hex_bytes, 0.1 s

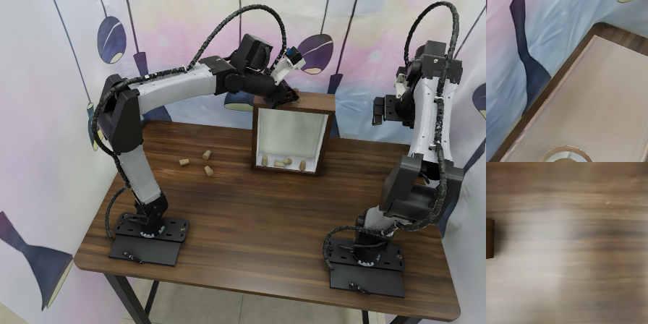R 386 588 679, 5 89 44, 99 1 -12, 91. L 136 571 773, 78 52 34, 39 1 -92, 18. Camera 860, 0 73 68, 100 0 0

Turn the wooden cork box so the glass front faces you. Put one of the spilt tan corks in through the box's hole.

80080080080080080003B8058037FF800800800FFF
